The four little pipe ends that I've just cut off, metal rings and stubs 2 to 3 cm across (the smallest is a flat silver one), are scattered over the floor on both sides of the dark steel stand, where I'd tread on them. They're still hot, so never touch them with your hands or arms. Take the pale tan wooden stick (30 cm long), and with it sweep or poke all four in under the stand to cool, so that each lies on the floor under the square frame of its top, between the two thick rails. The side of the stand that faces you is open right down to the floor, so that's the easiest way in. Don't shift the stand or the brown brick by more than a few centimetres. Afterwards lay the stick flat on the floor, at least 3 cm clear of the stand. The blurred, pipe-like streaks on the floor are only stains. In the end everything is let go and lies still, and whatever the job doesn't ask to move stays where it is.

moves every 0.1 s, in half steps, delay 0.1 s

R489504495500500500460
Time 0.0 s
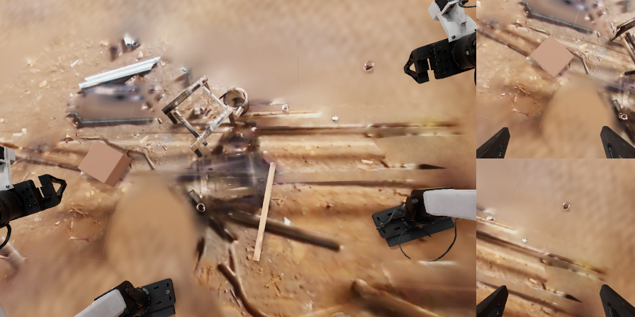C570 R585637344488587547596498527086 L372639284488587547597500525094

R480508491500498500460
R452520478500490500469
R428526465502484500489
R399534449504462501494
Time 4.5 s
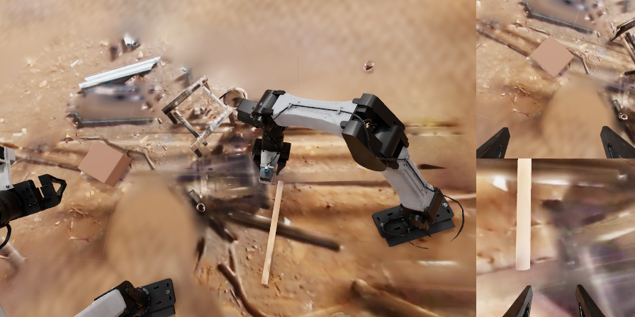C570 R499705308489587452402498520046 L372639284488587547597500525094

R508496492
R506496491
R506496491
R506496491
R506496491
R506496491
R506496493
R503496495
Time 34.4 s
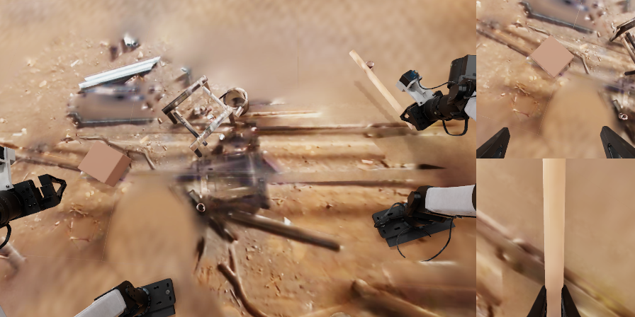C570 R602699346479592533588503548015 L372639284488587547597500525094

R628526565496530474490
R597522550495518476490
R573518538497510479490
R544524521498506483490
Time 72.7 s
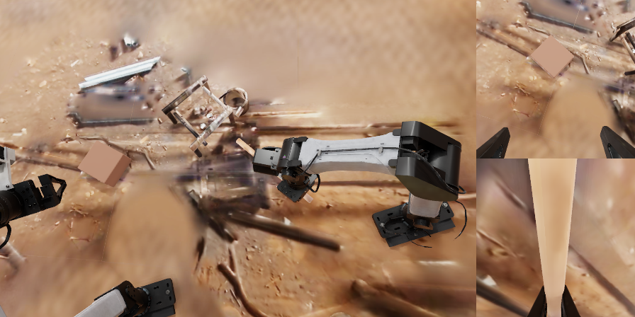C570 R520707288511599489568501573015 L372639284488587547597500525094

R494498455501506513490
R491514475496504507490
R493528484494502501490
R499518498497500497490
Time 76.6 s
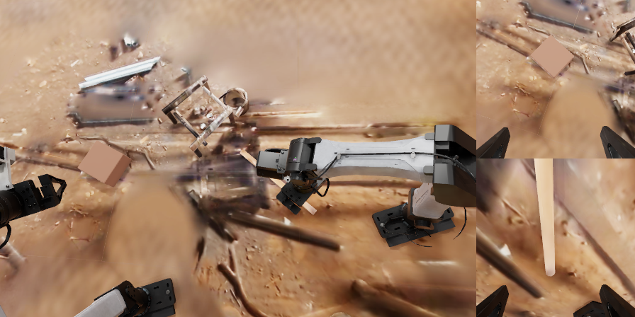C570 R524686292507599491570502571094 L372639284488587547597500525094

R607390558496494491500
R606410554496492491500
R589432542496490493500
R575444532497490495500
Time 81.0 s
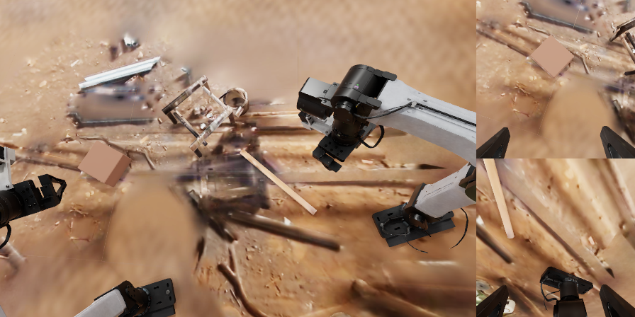C570 R542668306509599491568501573094 L372639284488587547597500525094

done
